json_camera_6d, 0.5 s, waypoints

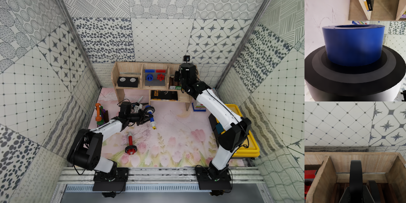R 185 -190 778, 5 -57 82, 100 5 -3, 16. L -11 105 827, 90 2 43, 34 -65 -68, 24. Camera 881, 1 -62 -78
{"right": {"position": [0.185, -0.190, 0.778], "rotation": [0.024, -0.823, -0.568, 0.999, 0.047, -0.025], "gripper": 0.016}, "left": {"position": [-0.011, 0.105, 0.827], "rotation": [-0.267, -0.758, 0.595, 0.343, -0.652, -0.677], "gripper": 0.024}}

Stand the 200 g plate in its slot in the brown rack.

{"right": {"position": [0.185, -0.174, 0.786], "rotation": [0.037, -0.806, -0.590, 0.998, 0.057, -0.016], "gripper": 0.000}, "left": {"position": [-0.011, 0.105, 0.827], "rotation": [-0.267, -0.759, 0.594, 0.343, -0.651, -0.677], "gripper": 0.000}}
